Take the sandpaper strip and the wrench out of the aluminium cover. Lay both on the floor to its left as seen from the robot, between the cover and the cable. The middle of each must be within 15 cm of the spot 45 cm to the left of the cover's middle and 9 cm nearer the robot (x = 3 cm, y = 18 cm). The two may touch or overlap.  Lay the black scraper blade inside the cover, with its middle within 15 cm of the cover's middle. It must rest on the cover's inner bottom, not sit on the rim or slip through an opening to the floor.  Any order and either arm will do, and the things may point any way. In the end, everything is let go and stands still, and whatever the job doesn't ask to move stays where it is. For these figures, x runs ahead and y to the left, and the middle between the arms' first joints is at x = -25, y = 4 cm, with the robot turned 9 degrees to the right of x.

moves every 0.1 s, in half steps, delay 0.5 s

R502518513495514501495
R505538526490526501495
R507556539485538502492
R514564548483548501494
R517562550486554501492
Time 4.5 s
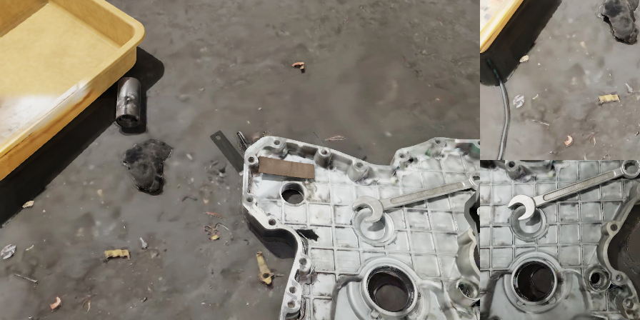C561 R567601291502589545600501495094 L429598296502588548600500496094

R520560549486556501494
R519560546487556502492
R519560546486558504494
R516560544486556504491
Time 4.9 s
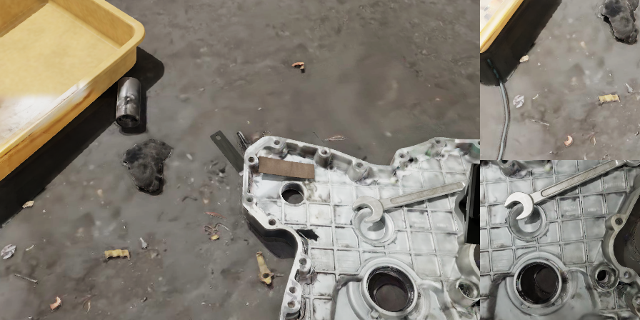C561 R567607294504592539599502486086 L429598296502588548600500496094

R514558543486556504494
R514554548488556505492
R513546549491556504494
R513542552492556505491
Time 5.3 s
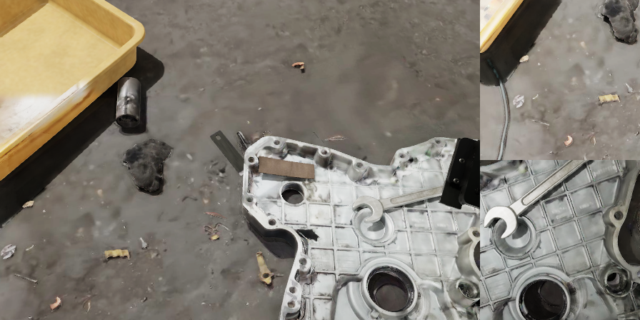C561 R568618301510596528593502463075 L429598296502588548600500496094

R513544549492554505494
R512548547491554507492
R511550544490554508494
R509530528494540506500
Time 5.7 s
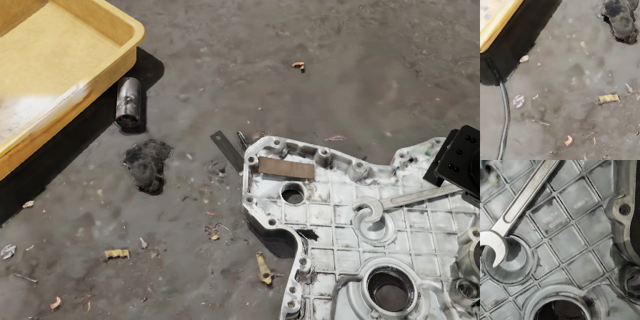C561 R570631308511599513578500438063 L429598296502588548600500496094

R504526525495538509494
R503524523497536510495
R505526524496536511500
R504526514494528510500
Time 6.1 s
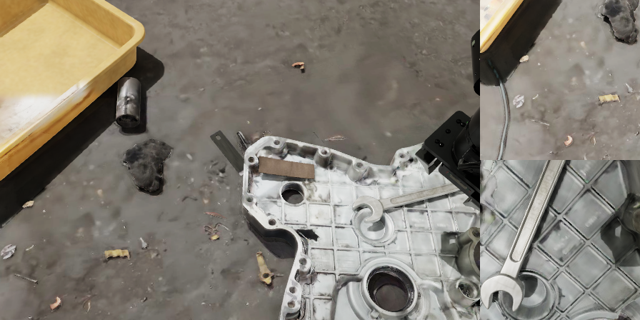C561 R570639315510599506564499423054 L429598296502588548600500496094

R506520510494526510494
R503514511495522509494
R505512512496522507500
R503516506495520509500
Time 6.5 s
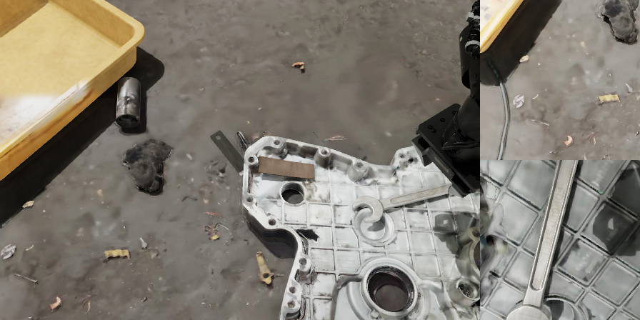C561 R571644321508600504551499414047 L429598296502588548600500496094

R504516505493518508500
R503516506495518509500
R505514508495518509500
R503510502494514506500
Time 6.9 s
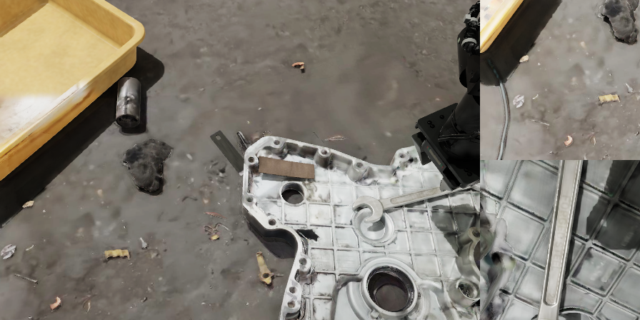C561 R571648324505600502541500409042 L429598296502588548600500496094

R504506500495512504500
R502502497495510504500
R502502497495508504500
R502502497495506504500
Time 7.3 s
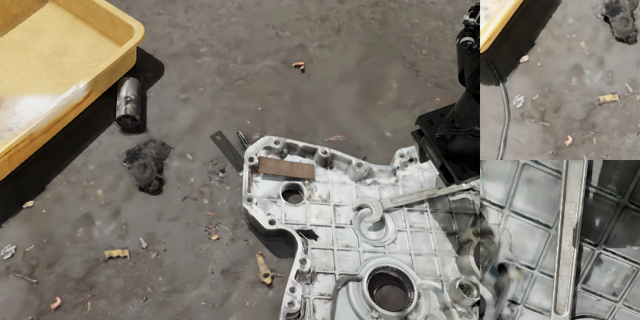C561 R571651325502600501536500407042 L429598296502588548600500496094

R502500497495506504500
R501502494494504503500
R500502488494504503500
R499502486495502501500
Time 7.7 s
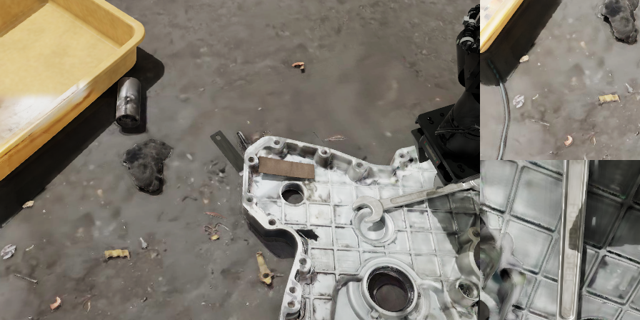C561 R571652326501600500533500406042 L429598296502588548600500496094

R498500487
R499500490
R498500492
R499500495
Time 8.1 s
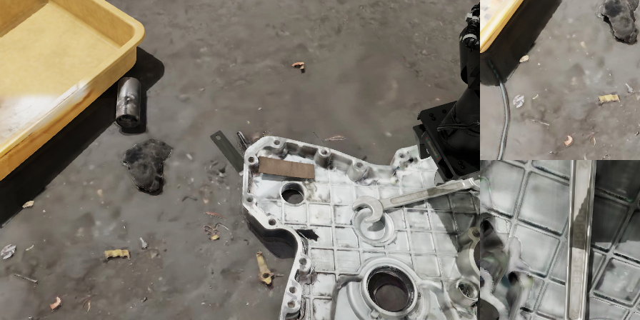C561 R572652327500600501531501405042 L429598296502588548600500496094

R500500496
R499500497
R500526496
R501550494
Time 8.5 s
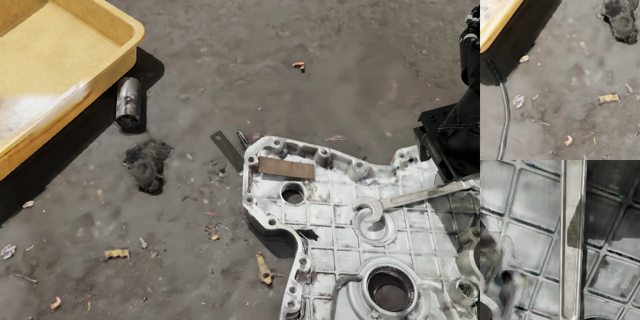C561 R572652326500600499530499405042 L429598296502588548600500496094

R502546501
R506536517508502498500
R509532528514502496500
R507538523513502498500
R507532520510502499500
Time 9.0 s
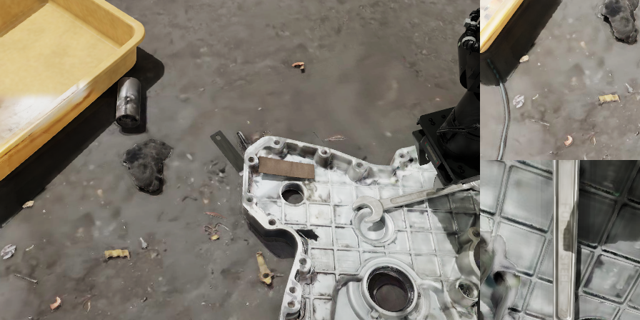C561 R571654324499600496530496405042 L429598296502588548600500496094

R507524523511502497500
R506520525511502497500
R505524519508500498500
R504522516508500498500
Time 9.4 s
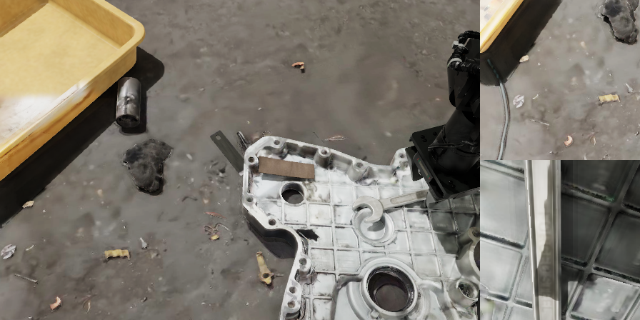C561 R571662322499600494530494405042 L429598296502588548600500496094

R503524518508500498500
R504524516505500499500
R503522518505500499500
R503524518505500499500
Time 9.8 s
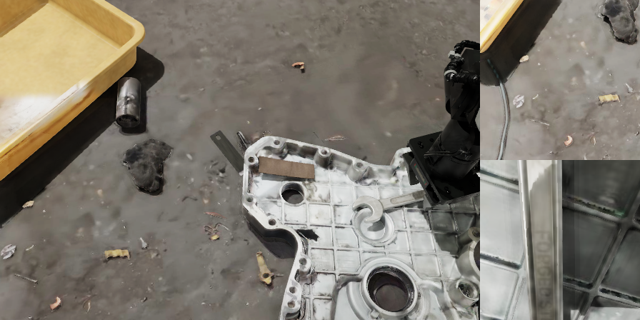C561 R571665322499600495529496404042 L429598296502588548600500496094

R504524516
R504522514
R502520513
R503518511
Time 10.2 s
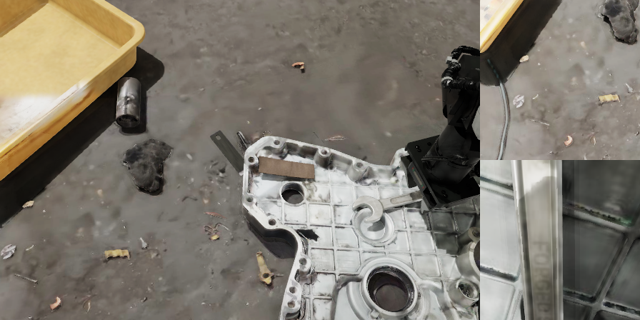C561 R571667322499600496529496404042 L429598296502588548600500496094

R503516511
R503516511
R503512511
R503510506
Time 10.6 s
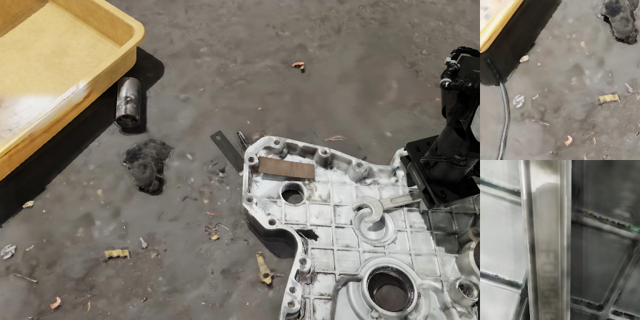C561 R571668323499600497529497404042 L429598296502588548600500496094

R501506505
R501506505
R501506505
R501506505
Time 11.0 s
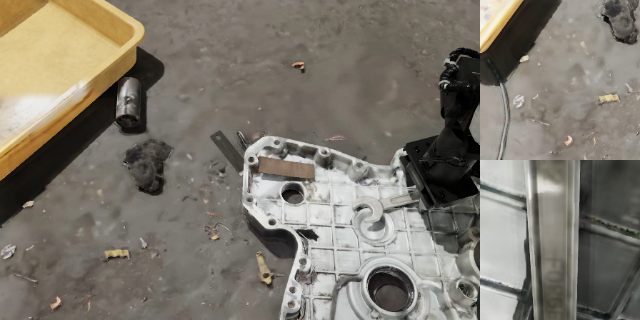C561 R572669324499600497529498404042 L429598296502588548600500496094

R501506505
R501506505
R501506505
R501506505
R501506505
R501506505
R501504503
R500502500
R502502501503500499466
R502502501503500499466
R500500504503500499484
R498500503503500499492
R499500502503500499492
R500500504503500499492
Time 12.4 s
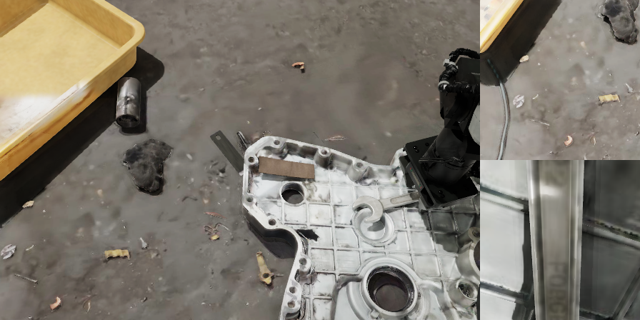C561 R572669323500600497529497404033 L429598296502588548600500496094

R499480502
R499460502
R500430504
R500402504
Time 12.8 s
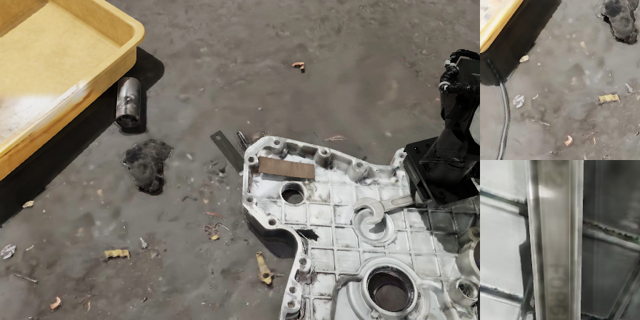C561 R572669323499600497529497404016 L429598296502588548600500496094

R500374504
R498362499
R495392488
R495426481
R494456475
R495460481
R497460489
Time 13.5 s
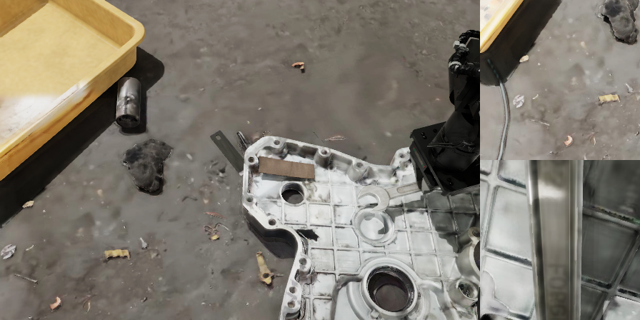C561 R572660326500600499529499404016 L429598296502588548600500496094

R498460492
R498462496
R498466499505500499490
R499472502505498499490
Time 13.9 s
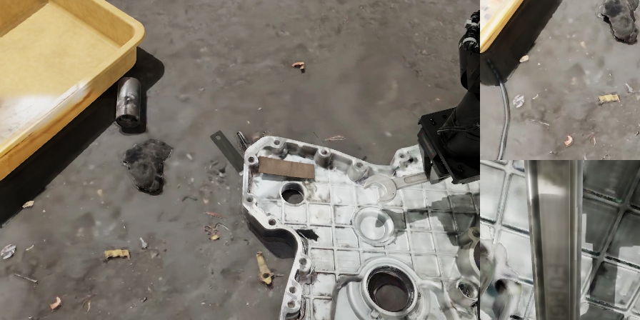C561 R572654325499600497529498404016 L429598296502588548600500496094

R499478502505498499490
R499482502
R499490502
hold
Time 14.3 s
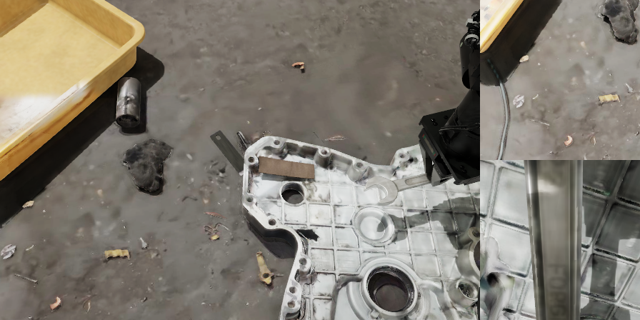C561 R572652324499600496529496404016 L429598296502588548600500496094

R499504502
R499504502
R501504503
R501504503
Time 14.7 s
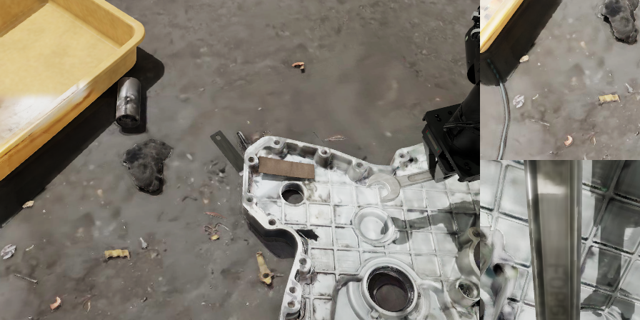C561 R572649324500600498529498404016 L429598296502588548600500496094

R501504503
R501504503
R501504503
R502504501
R501504503
R473504491500490500490
R444504481500480500490
R448504481500480500490
R433500476501474498490
R430500477503472499490
R422504468503470499490
R438504475503474499490
R437504477503474499490
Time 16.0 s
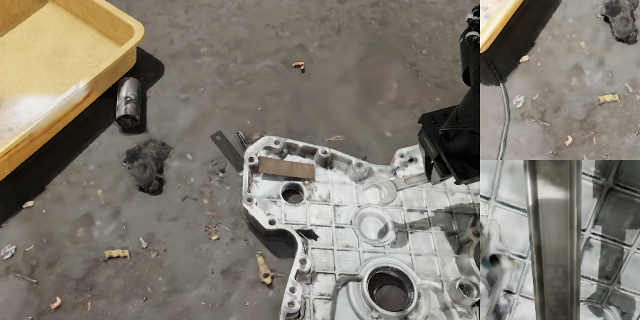C561 R569649322499600497532497405016 L429598296502588548600500496094

R434504477503472499490
R424508471500470500490
R435506476500474500490
R435506476500474500490
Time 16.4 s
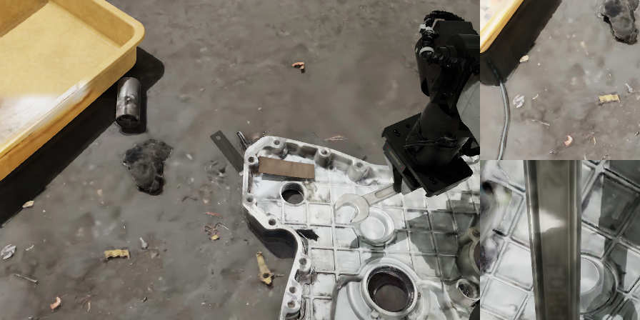C561 R555648317500600497547498412016 L429598296502588548600500496094

R435508473500474500490
R423508466500470500490
R436508471500474500490
R436506471503474499490
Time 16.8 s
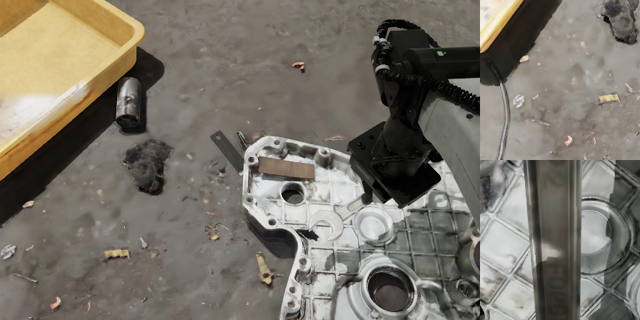C561 R544648314500600498560498420016 L429598296502588548600500496094

R436506471502474501490
R427508466500470500490
R439508473500476500490
R438510471500474500490
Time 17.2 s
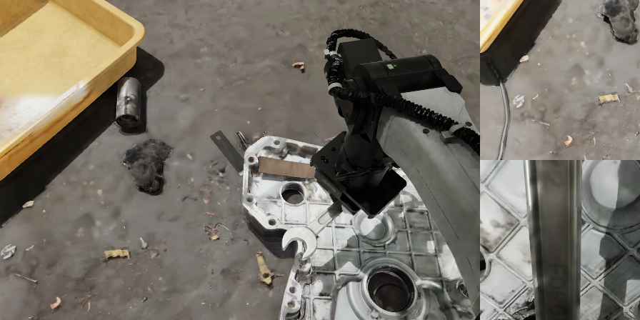C561 R535648311500600498569498428016 L429598296502588548600500496094

R437508470500474500490
R424510467500470500490
R437510472500474500490
R436510474500474500490
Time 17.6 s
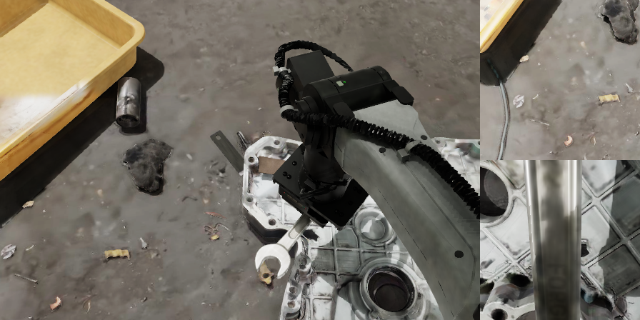C561 R524647307501600498579499438016 L429598296502588548600500496094

R434510477500474500490
R422508475500470500490
R434510482500476500490
R431516480498474496490
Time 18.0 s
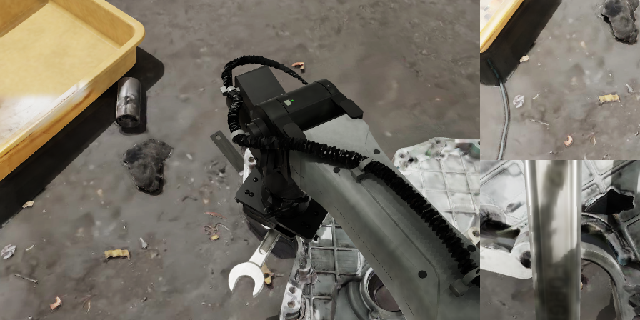C561 R513647302501600499587499450016 L429598296502588548600500496094

R432526478494472494490
R422530475492468493490
R444530476492476493490
R446534473493470491490
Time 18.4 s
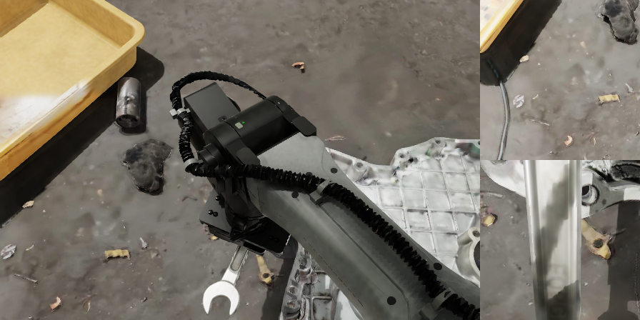C561 R500645297499600501594502465016 L429598296502588548600500496094

R445538472493466491490
R450538478493468491490
R451560476495476492490
R458580477495486492490
